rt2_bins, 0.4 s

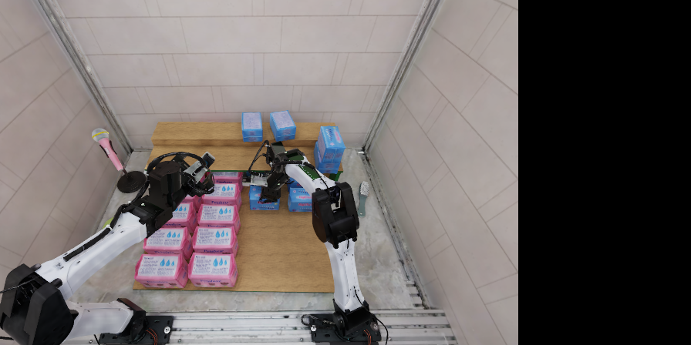R 427 -67 78, 2 48 -88, -100 4 0, 57. L 410 135 275, 93 -22 -30, 37 67 64, 92. Camera -105 -59 860, 64 0 -77, -1 -100 -1

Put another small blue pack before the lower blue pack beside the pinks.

0 128 128 128 129 128 128 212 128 128 128 128 128 128 0
